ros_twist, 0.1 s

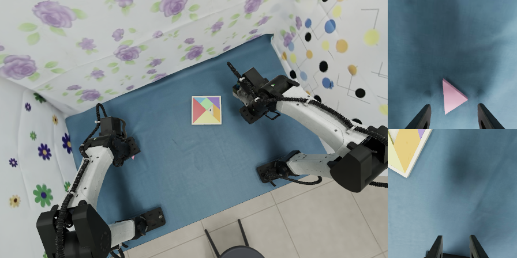R 241 -246 103, -1 -1 -100, 26 -97 0, 30. L 285 256 27, -1 1 -100, 18 -98 -1, 53. Camera 141 25 807, 18 -7 -98, -36 -93 0

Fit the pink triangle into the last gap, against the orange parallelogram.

right_twist: {linear: {x: 0.000, y: 0.000, z: 0.000}, angular: {x: 0.00, y: 0.00, z: 0.00}}
right_gripper: {position: 0.030}
left_twist: {linear: {x: -0.002, y: 0.000, z: -0.008}, angular: {x: 0.00, y: 0.00, z: 0.00}}
left_gripper: {position: 0.054}
